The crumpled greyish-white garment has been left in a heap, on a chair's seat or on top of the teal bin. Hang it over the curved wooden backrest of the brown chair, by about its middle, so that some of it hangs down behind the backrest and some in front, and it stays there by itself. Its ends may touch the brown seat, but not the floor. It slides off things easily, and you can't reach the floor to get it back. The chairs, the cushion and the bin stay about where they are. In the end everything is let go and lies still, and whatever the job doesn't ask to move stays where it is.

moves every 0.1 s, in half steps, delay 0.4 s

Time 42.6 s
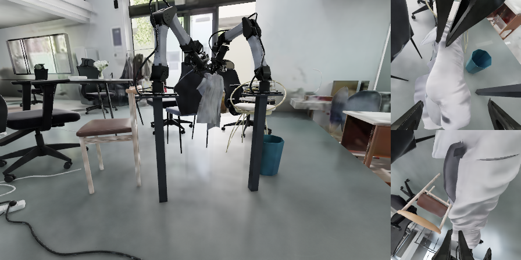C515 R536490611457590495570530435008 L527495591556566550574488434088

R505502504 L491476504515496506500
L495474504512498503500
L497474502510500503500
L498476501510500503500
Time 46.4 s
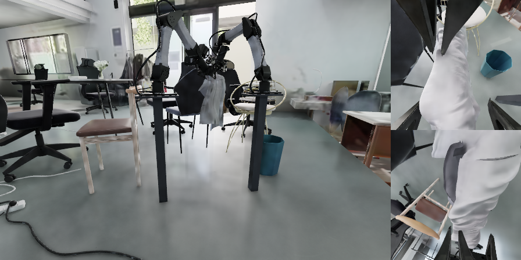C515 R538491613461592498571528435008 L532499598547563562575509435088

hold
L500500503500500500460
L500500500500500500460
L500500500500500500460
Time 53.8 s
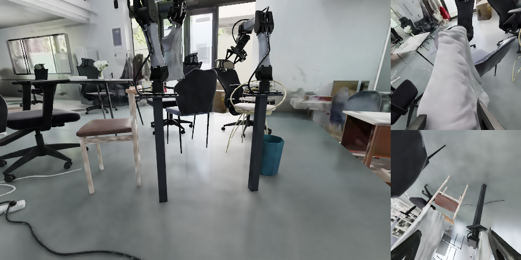C515 R569470612446584504551537422091 L472416585482539590592539502056

L496506511498494507490
L496504508498494504490
L497498502
L496496498
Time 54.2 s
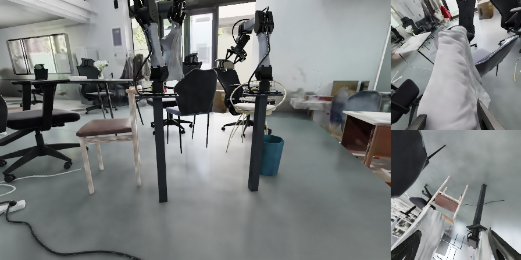C515 R569470612446584504551537422091 L471416585480539590591541503056

L499498498
hold
hold
hold
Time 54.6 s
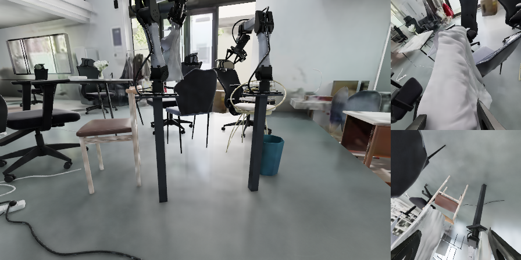C515 R569470612446584504551537422091 L471417587477539589590543505056

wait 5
L481490492501496504490
L461482485499490508490
L436468476500482513490
L424454473503478518490
L435458477505480516490
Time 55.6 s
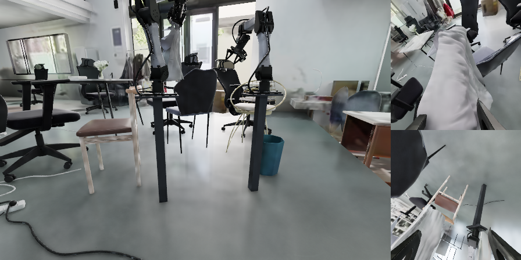C515 R569470612446584504551537422091 L471416587476539589590544505056

L429464473502480519490
L424466470499478518490
L429466469499480518490
L426466466499480518490
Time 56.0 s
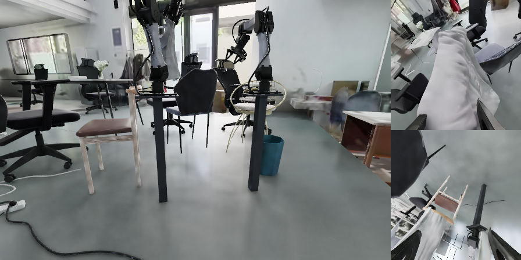C515 R569470612446584504551537422091 L463413584468539586588547511056

L420472465496480518490
L436478469497484515490
L436480466494486515490
L429484463491484514490
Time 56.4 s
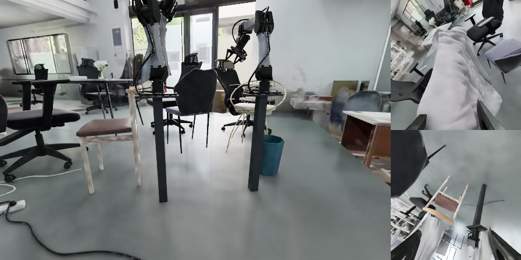C515 R569470612446584504551537422091 L452409581456537582582554520056

L444488470491488512490
L447490470490490510490
L440494468490490510490
L452496474492494509490
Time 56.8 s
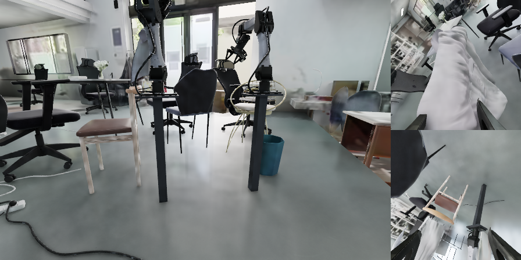C515 R569470612446584504551537422091 L439406576443535574574561528056

L458504474486496505490
L461512479482498503490
L470514487484498502490
L481520495482502499490
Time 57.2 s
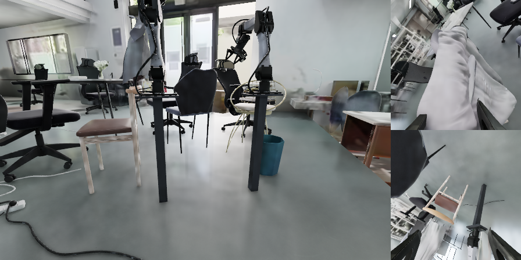C515 R569470612446584504551537422091 L427405571433536565567566533056

L489526498480502497490
L488530501479502496490
L494522505485504497490
L495518504488504497490
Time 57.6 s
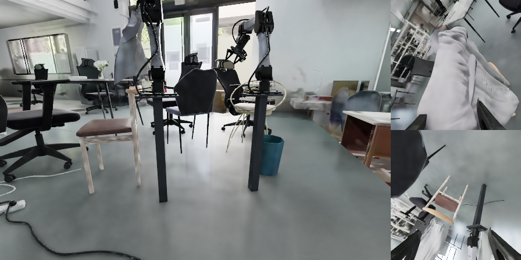C515 R569470612446584504551537422091 L420406566429539558564570532056

L497516502488504497490
L496518501488502497490
L495520504488502497490
L495520504486502495490
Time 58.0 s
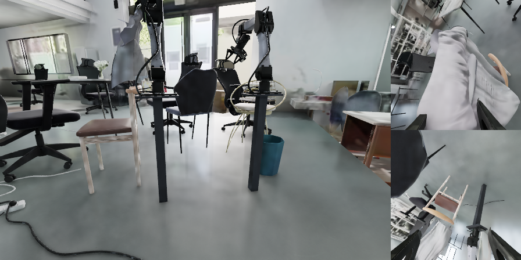C515 R569470612446584504551537422091 L417410565428545553564572527056

L497516502489502496490
L499510506493504498490
L502506506
L502506506
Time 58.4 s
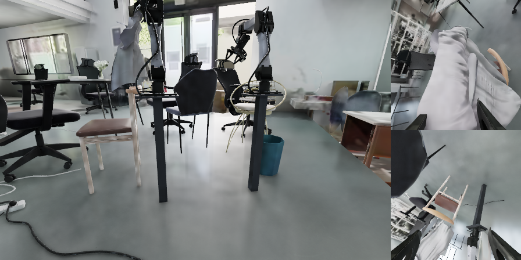C515 R569470612446584504551537422091 L416412564428549549565572522056

L502506506
L502506506
L502504506
L501504504
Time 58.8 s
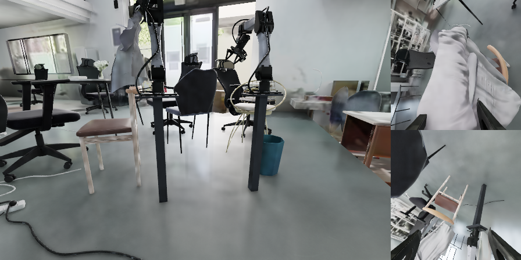C515 R569470612446584504551537422091 L416413563429551548566572521056

L501504504
L500502503
hold
hold
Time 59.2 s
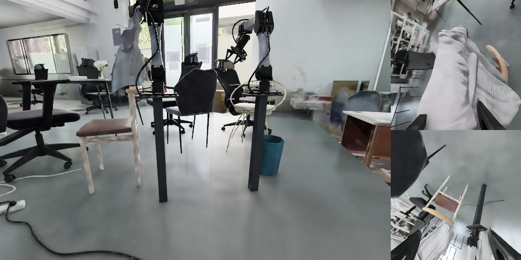C515 R569470612446584504551536422091 L416413564430552548566572519056

hold
hold
hold
hold
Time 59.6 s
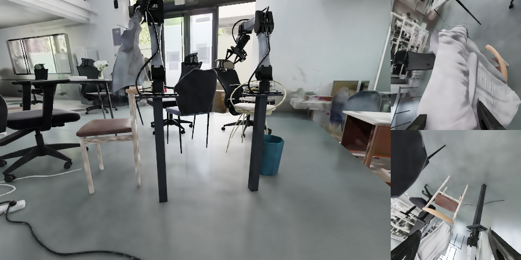C515 R569470612446584504551536422091 L416414564430552548567572518056

L498502494491498502490
L493504488484496505490
L489506483479496506490
L486504478478494507490
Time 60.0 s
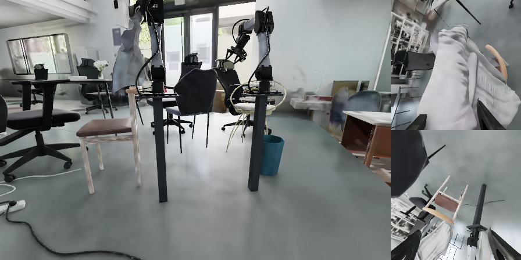C515 R569470612446584504551536422091 L416414564430553548567572518056

L485512481482492506490
L487522487491488504490
L488534491494486502490
L491544492496486498490
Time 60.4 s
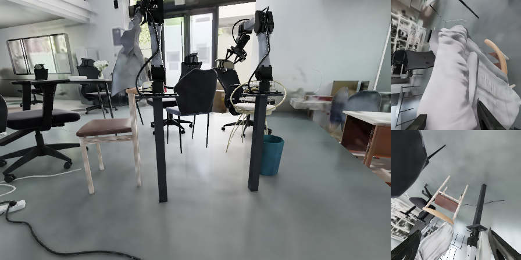C515 R569470612446584504551536422091 L416416563430557543567573512056

L492542493502484496490
L493538490506484495490
L492538489509482496490
L492540489511482494490
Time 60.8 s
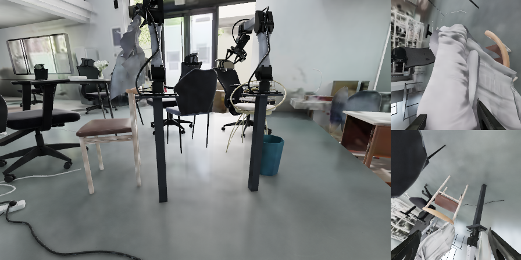C515 R569470612446584504551536422091 L414421563429560537566574508056

L490550493514480492490
L486558495514480489490
L486564498517480487490
L487566500518482484490
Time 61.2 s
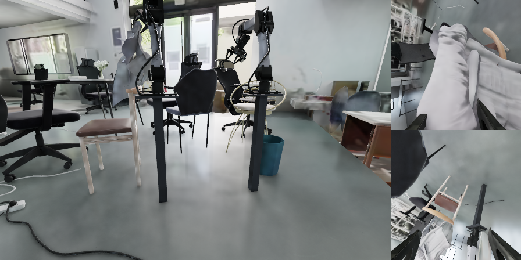C515 R569470612446584504551536422091 L414428564429562534568572512056

L488570501521484484490
L491574502519486483490
L492576499518488484490
L494574499516492485490
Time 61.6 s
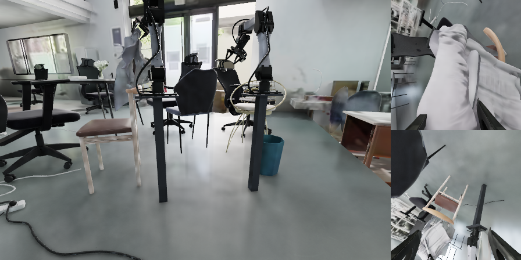C515 R569470612446584504551536422091 L410437566429563532570568523056

L498554497511494489490
L500546493508498491490
L498540494507498492490
L500546493504498492490
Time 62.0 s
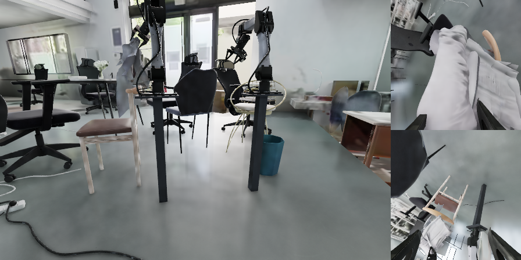C515 R569470612446584504551536422091 L407447567430564533572561533056

L502548493501500492490
L504540492500500493490
L504528492
L502518493505500496490
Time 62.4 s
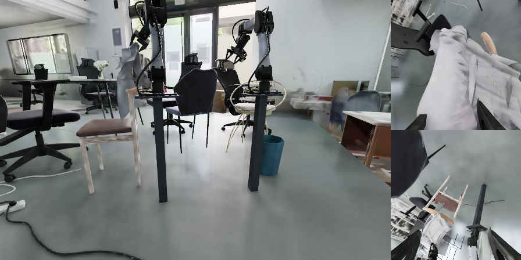C515 R569470612446584504551536422091 L405455568432564536573556540056

L501520492
L501520492
L501522492503500498490
L501518492
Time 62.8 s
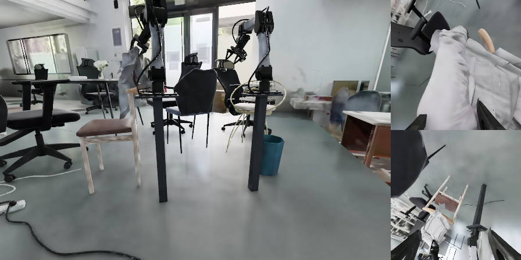C515 R569470612446584504551536422091 L405460569434566536575554539056

L503514490
L503506490
L503504490
L503504490
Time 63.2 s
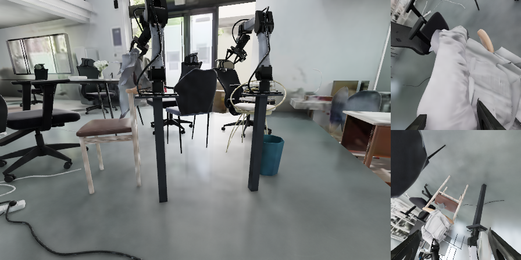C515 R569470612446584504551536422091 L404463569434566537575552540056

L506504491
L504502492
L502500496
hold
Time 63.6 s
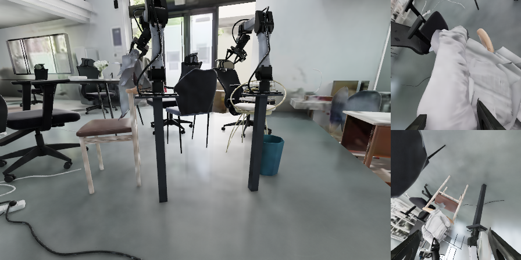C515 R569470612446584504551536422091 L404464569435566537575552540056

hold
hold
L514486505500496500490
L527470509498492501490
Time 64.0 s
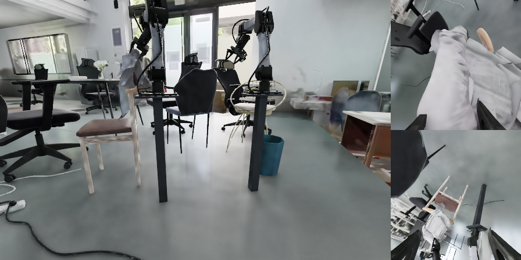C515 R569470612446584504551536422091 L405464568435566537575552541056

L539452515501486504490
L536432528509482508490
L539438528513476510490
L543448527513474510490
L546460528513472510490
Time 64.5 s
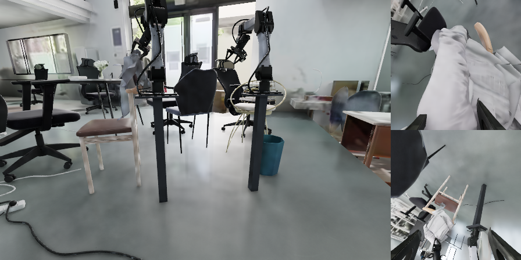C515 R569470612446584504551536422091 L409465567436569534577552538056

L546464528514470509490
L527468522516474508490
L523470523517476509490
L525470519514480509490
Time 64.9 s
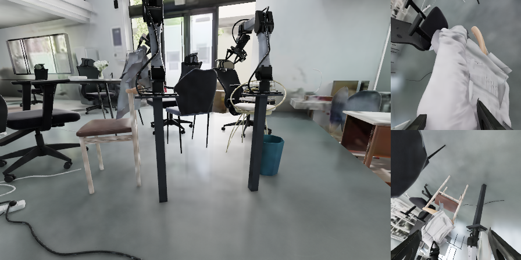C515 R569470612446584504551536422091 L418459570433568530574554540056

L527474522513482510490
L520476523513484510490
L515476519512486509490
L513476517510488510490
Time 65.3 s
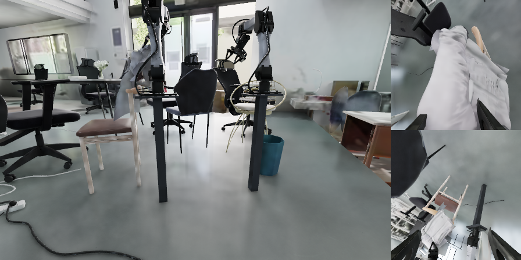C515 R569470612446584504551536422091 L424457572431567525570554547056

L513478517510490510490
L513480517509490508490
L513482517507492510490
L513482517507492510490
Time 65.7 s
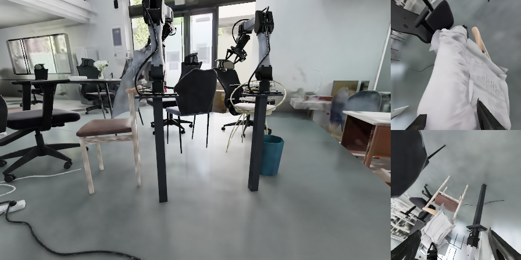C515 R569470612446584504551536422091 L429456574428566522566554552056

L509482516507494510490
L504482515507496510490
L500484513504496509490
L498484511503498510490
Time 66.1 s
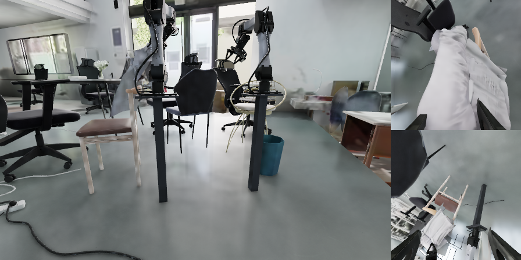C515 R569470612446584504551536422091 L432455575427566520564554555056

L498484511503498510490
L498486511503500510490
L499488508502500509490
L498490504500500507490
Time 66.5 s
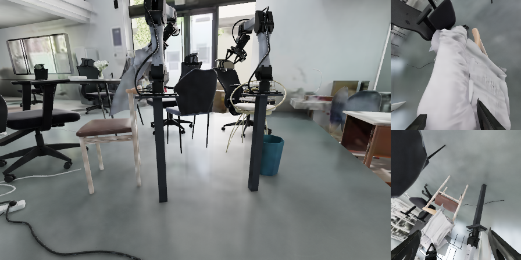C515 R569470612446584504551536422091 L433455575427566520563553557056

L497494502
hold
hold
hold
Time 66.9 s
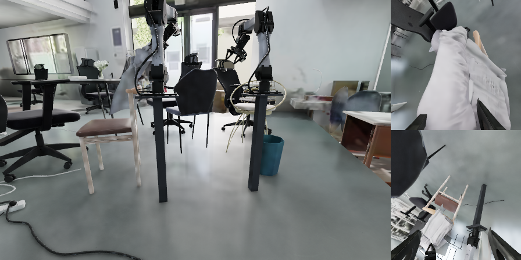C515 R569470612446584504551536422091 L433453576425563520561554557056

hold
hold
hold
L497524500495502504490
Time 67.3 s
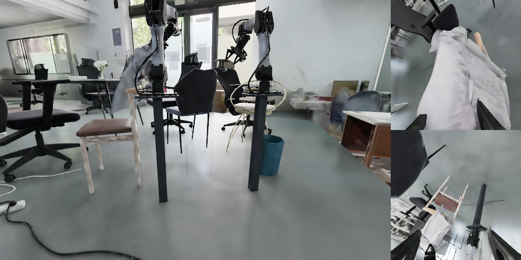C515 R569470612446584504551536422091 L433453577424562520560555558056

L492546499493506508490
L481568492489510511490
L471572479485512514490
L454560470489516511490
L438554465491518512490
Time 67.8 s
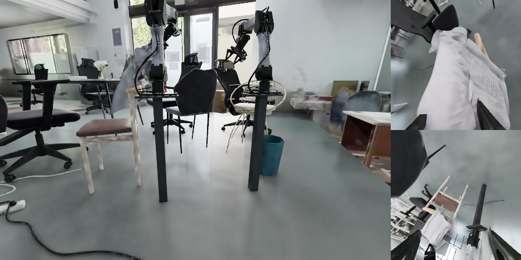C515 R569470612446584504551536422091 L433453577424561521560555558056

L431552459489520511490
L434556460484524509490
L439568463485526504490
L446576466486528498490
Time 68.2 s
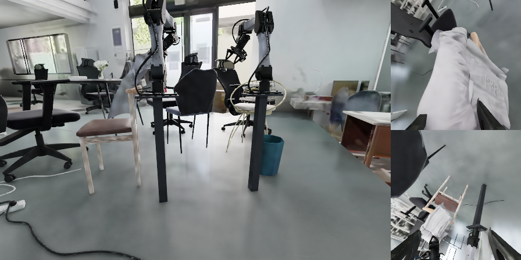C515 R569470612446584504551536422091 L429467579422557526560557555056

L454584470490530493490
L460586478494532489490
L472586483499532486490
L484588489503532480490
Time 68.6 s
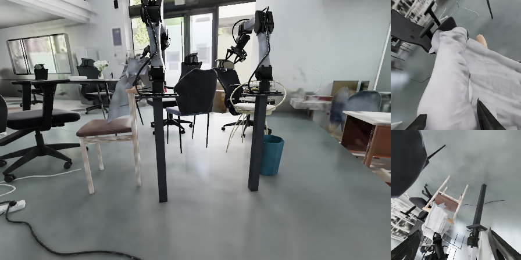C515 R569470612446584504551536422091 L416474575421552533561557555056

L499582496504530479490
L509574498506528478490
L518568501507524477490
L522564503512522476490
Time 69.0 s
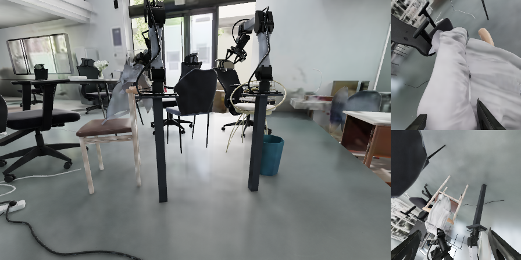C515 R569470612446584504551536422091 L407484571424552539565555553056

L522550503508518481490
L524552502505518481490
L524552502505516481490
L524554502506514478490
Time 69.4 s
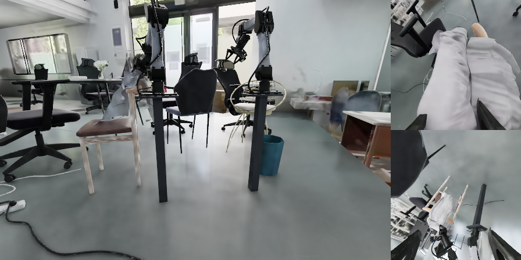C515 R569470612446584504551536422091 L405494570432555548573547550056

L524550499503514480490
L523548497504512482490
L525548496504512482490
L525550496503512480490
